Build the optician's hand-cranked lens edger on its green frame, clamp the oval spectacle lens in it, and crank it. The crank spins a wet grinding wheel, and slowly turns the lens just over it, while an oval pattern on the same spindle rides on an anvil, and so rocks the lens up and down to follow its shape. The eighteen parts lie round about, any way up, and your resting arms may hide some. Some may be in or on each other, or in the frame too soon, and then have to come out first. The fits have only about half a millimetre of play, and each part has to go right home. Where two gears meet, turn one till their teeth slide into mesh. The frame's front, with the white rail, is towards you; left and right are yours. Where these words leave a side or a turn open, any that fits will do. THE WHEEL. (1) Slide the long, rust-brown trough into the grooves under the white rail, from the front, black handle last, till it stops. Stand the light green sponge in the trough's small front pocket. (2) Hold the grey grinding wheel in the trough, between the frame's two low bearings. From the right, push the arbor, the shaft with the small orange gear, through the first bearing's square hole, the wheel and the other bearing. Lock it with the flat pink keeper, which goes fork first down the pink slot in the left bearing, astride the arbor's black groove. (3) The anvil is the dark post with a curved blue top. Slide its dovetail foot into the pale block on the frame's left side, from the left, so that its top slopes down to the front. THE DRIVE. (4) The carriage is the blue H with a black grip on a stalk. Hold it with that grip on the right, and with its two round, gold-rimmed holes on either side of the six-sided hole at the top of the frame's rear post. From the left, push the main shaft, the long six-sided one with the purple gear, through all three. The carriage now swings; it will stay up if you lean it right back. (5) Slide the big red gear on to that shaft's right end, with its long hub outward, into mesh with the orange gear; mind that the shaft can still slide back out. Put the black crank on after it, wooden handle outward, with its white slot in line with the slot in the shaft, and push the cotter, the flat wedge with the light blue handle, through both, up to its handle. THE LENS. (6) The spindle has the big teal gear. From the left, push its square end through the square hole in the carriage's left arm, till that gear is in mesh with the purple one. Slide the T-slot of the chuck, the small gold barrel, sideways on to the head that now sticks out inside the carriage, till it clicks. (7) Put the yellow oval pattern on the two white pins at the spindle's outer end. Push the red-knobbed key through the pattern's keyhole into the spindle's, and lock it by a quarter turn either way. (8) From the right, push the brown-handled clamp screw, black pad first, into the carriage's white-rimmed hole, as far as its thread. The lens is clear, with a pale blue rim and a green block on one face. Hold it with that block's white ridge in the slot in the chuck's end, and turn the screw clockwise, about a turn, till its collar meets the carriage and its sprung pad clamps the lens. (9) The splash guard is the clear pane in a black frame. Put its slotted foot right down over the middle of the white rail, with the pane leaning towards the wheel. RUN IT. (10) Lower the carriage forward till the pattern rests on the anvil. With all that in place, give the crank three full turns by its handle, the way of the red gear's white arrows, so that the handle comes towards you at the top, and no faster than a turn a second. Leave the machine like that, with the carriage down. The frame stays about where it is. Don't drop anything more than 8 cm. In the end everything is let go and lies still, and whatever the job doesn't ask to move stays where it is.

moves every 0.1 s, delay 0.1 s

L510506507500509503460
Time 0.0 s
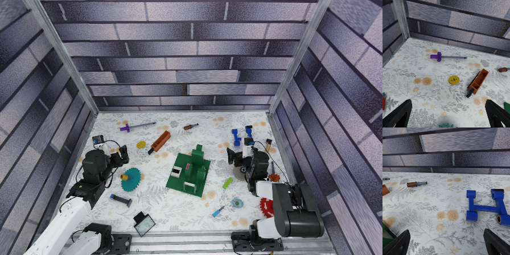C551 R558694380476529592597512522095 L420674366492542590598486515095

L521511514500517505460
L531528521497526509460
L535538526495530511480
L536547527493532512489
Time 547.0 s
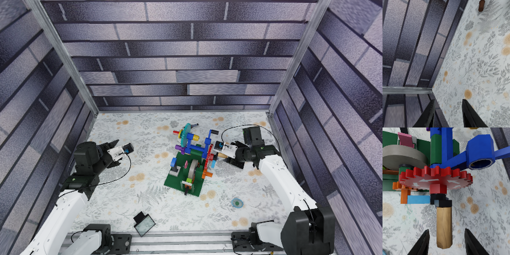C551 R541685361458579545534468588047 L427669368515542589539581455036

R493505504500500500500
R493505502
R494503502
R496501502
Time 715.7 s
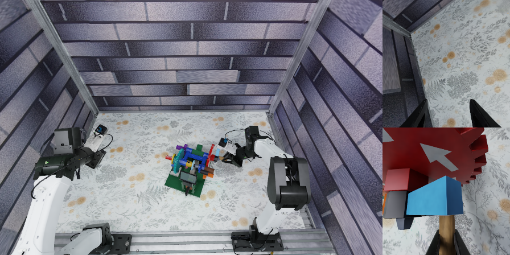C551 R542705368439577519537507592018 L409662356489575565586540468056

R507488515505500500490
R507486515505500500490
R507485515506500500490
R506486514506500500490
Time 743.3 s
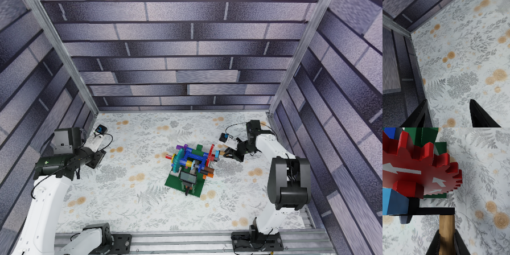C551 R543699371440578520536503593018 L409662356489575565585541468056

R503497504
R503496504
R503495503
R503496503
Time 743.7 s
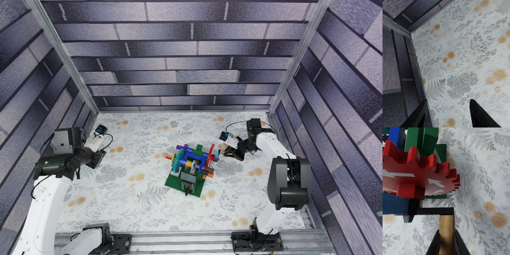C551 R543697371440578519535504593018 L409662356489575565585541468056

R503495504
R503494505503499498490
R503493505503499498490
R503495505504499498490
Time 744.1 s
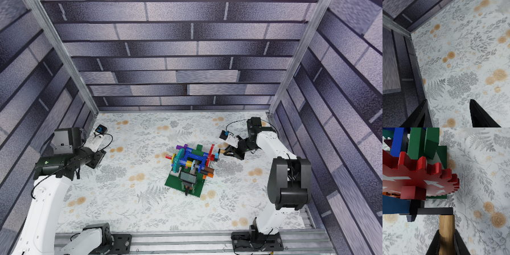C551 R543695371440578519535505593018 L409662356489575565585541468056

R503496505504499498490
R503497505504499498490
R503497505504499498490
R503497505504499498490
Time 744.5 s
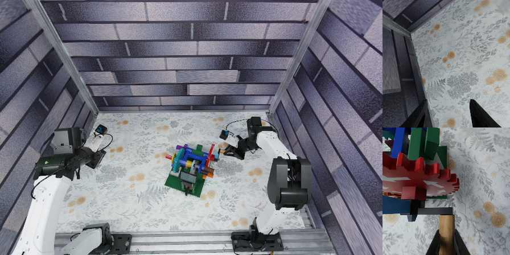C551 R543695371440578519535505593018 L409662356489575565585541468056

R503497505504499498490
R503497505504499498490
R503497505503499498490
R503497505503499499490
R501497502
R500497500501499499490
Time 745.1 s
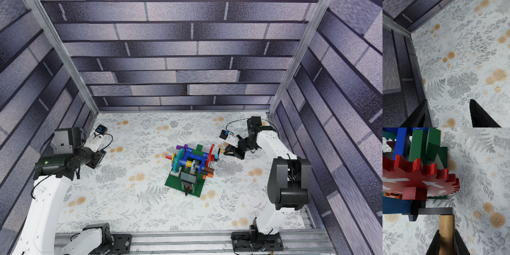C551 R543695371440578519535505594018 L409662356489575565585541468056

R499496498500500500490
R498496497
R498494497
R499491496501499499490
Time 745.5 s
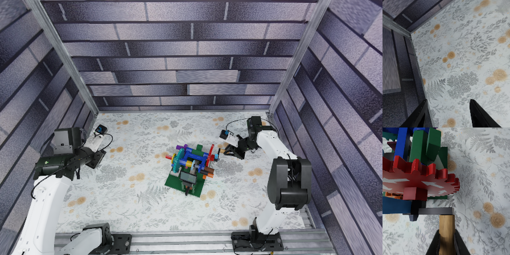C551 R543694371440578518535505594018 L409662356489575565585541468056

R499490496
R499488495
R499488495502500498490
R499488495
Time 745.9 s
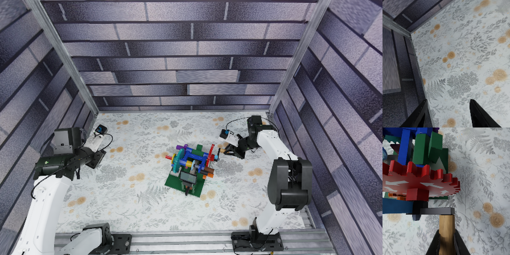C551 R543692371440578518534505594018 L409662356489575565585541468056

R499488494
R499489494
R499490494
R499490493
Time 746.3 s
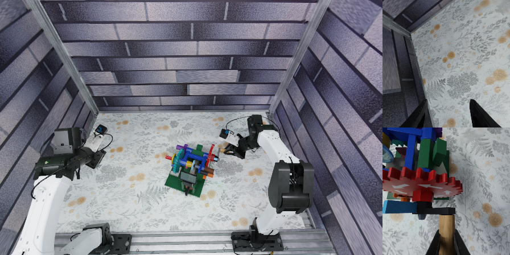C551 R542690370440578519534503594018 L409662356489575565585541468056

R498490492
R498490492
R498490491
R498490490
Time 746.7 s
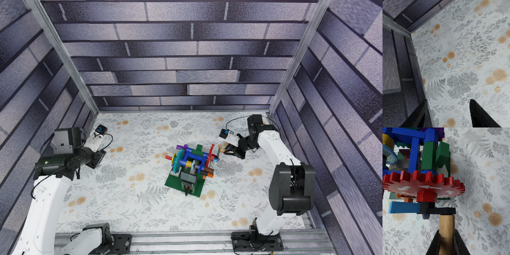C551 R542689368441578519534503594018 L409662356489575565585541468056

R497491490
R497492489
R497492488
R497493487501500500490
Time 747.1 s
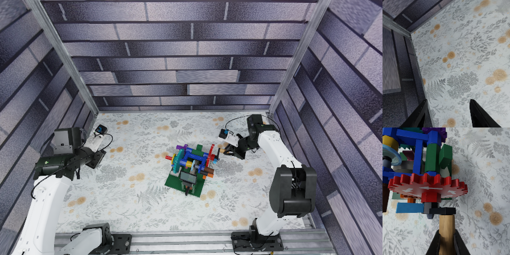C551 R541687367442579520534502594018 L409662356489575565585541468056

R496494486
R496495485
R496496486
R496497485
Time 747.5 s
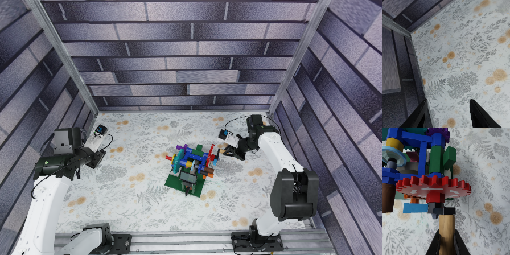C551 R541686365442579521535501594018 L409662356489575565585541468056

R495497484
R495498484500500501490
R495499482
R494500481
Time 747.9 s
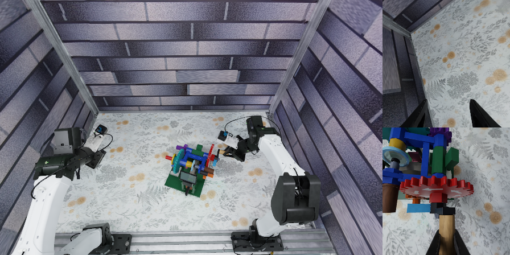C551 R540685364443579523535498594018 L409662356489575565585541468056

R494500481
R494502480497500502490
R494503479496500502490
R493504479496500502490
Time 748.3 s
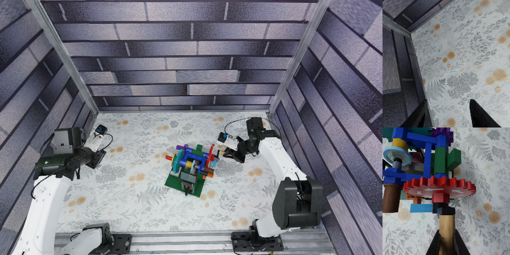C551 R540685363443578525535496594018 L409662356489575565585541468056

R493505478495500502490
R493507477495500502490
R493507477494500503490
R493509476493500503490
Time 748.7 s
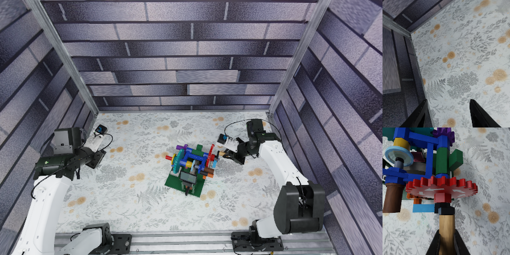C551 R540685361443578527535493593018 L409662356489575565585541468056

R492511475492499503490
R492511475492499503490
R491513474491499503490
R491515473491499503490
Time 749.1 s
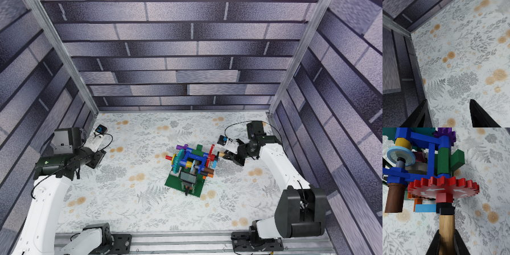C551 R540685361443577529536491593018 L409662356489575565585541468056

R490516473490499502490
R490519472490499502490
R490521472489498502490
R490522471488498503490
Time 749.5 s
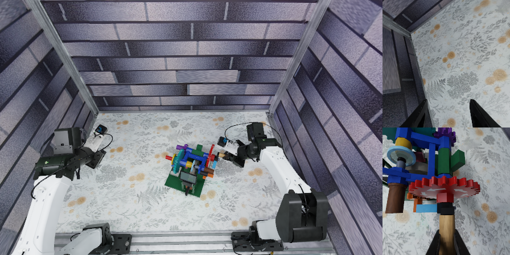C551 R539685360443576532537488592018 L409662356489575565585541468056

R489525471487498503490
R489527470486498502490
R489528470486498502490
R488531469485497502490
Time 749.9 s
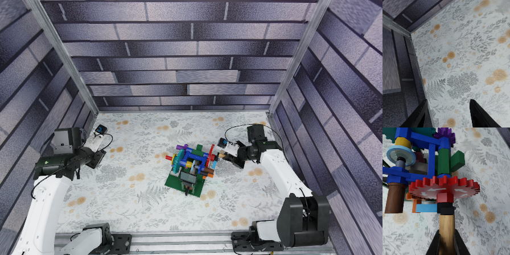C551 R539686360443575535537485592018 L409662356489575565585541468056

R488533468484497502490
R488534468483497502490
R500500500500500500490
R500500500
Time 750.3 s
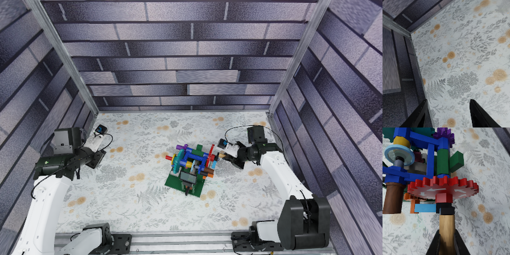C551 R539686360444574537537483591018 L409662356489575565585541468056

R499501499
R497503496
R496503496498499502490
R496503495498499502490
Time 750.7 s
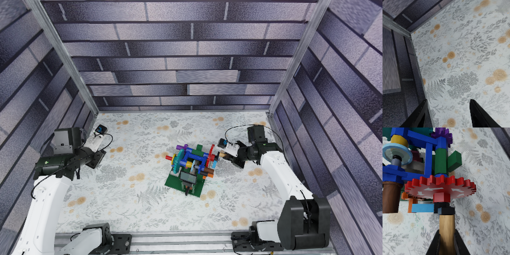C551 R540686361445574537537481591018 L409662356489575565585541468056

R495503495497499502490
R496503496497499502490
R497503494495499502490
R497504493493499503490
R498503494492499503490
R498503494491499504490
R497503493491499504490
R497503493491499504490
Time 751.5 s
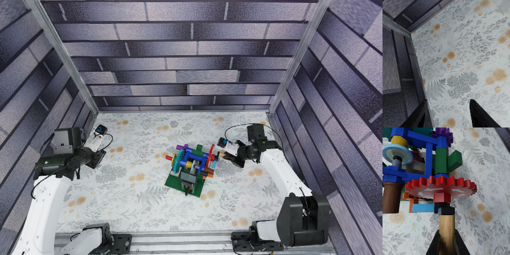C551 R540685361444575534537485592018 L409662356489575565585541468056

R497503493491498504490
R497503493490498504490
R497503493490498504490
R497503492490499504490
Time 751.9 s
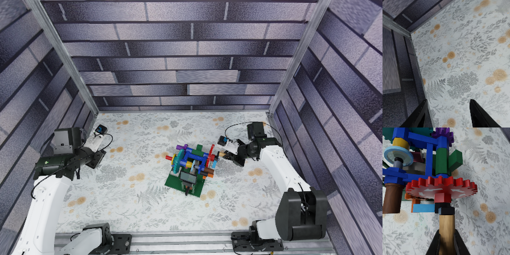C551 R540685361443576530536490593018 L409662356489575565585541468056

R498503492491499504490
R498502492491499505490
R498502493491499504490
R498502493491499504490
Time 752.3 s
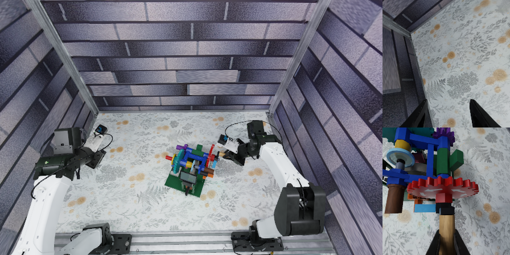C551 R540685361442577527536495593018 L409662356489575565585541468056

R496503491492499504490
R495503488493500504490
R494503485494500503490
R493503485494500503490
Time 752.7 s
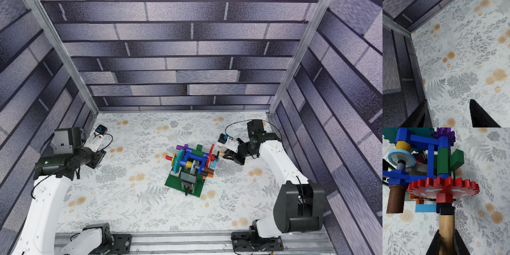C551 R540685361442577525536497593018 L409662356489575565585541468056

R493505483495500503490
R493506481495500503490
R492507479496500503490
R492508479496500503490
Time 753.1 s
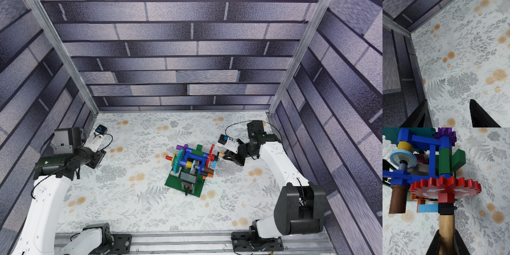C551 R539685360441577526537497593018 L409662356489575565585541468056

R492508480495499502490
R492510480494499502490
R491512480494499502490
R491514478494499502490
